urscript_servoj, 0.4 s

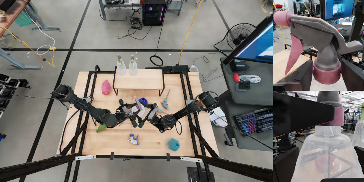R joints 28 110 54 71 62 -15, -67 3 258, 57 81 13, 81 -58 2, 71. L joints -26 96 64 26 -60 -5, -71 1 304, 55 -83 -6, -84 -55 1, 33. Camera -253 8 928, 42 1 -91, 1 -100 0
servoj([0.4952, 1.9146, 0.9456, 1.2422, 1.0824, -0.2533]) # right
rq_move(28) # right
servoj([-0.4556, 1.6775, 1.1257, 0.4573, -1.0529, -0.0862]) # left
rq_move(149) # left

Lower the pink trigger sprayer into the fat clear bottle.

servoj([0.4741, 1.8601, 0.8882, 1.2011, 0.9767, -0.2039]) # right
rq_move(155) # right
servoj([-0.4320, 1.6290, 1.0639, 0.4790, -0.9521, -0.0679]) # left
rq_move(255) # left
